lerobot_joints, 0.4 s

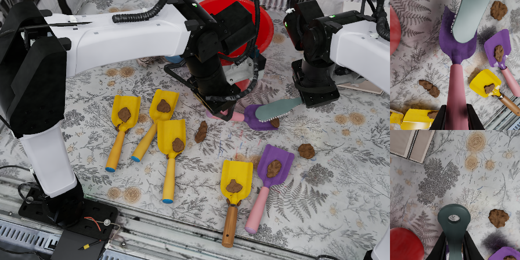R joints 31 109 86 -58 15 94, 357 -139 109, 27 -14 -95, -88 -44 -18, 21. L joints -40 100 80 -58 14 1, 258 36 126, 2 -29 -96, -69 -70 19, 24. Camera -148 -19 729, 49 14 -86, 26 -97 -1
{"right_j1.pos": 31.0, "right_j2.pos": 108.8, "right_j3.pos": 86.5, "right_j4.pos": -57.9, "right_j5.pos": 15.0, "right_j6.pos": 94.3, "right_grip.pos": 23, "left_j1.pos": -40.1, "left_j2.pos": 99.7, "left_j3.pos": 80.3, "left_j4.pos": -57.8, "left_j5.pos": 13.7, "left_j6.pos": 0.9, "left_grip.pos": 25}

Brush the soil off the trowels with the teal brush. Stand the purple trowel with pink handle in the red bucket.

{"right_j1.pos": 26.8, "right_j2.pos": 109.7, "right_j3.pos": 81.9, "right_j4.pos": -52.0, "right_j5.pos": 16.5, "right_j6.pos": 90.8, "right_grip.pos": 0, "left_j1.pos": -40.0, "left_j2.pos": 99.7, "left_j3.pos": 80.3, "left_j4.pos": -57.1, "left_j5.pos": 14.2, "left_j6.pos": 1.2, "left_grip.pos": 0}
